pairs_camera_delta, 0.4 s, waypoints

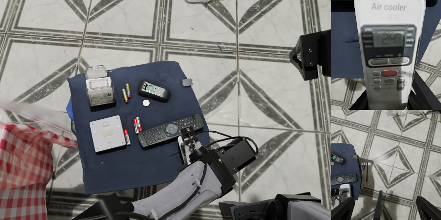R 269 -102 449, -7 -19 98, 98 -19 3, 92. L 85 168 687, 1 23 97, 96 -29 5, 52. Camera 716, 0 -31 -95

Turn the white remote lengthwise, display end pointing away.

R: position x=+0 y=+0 z=+0 | L: position x=-6 y=+5 z=+10 rotation rx=+0.9 ry=-1.2 rz=+0.4 grip=-10
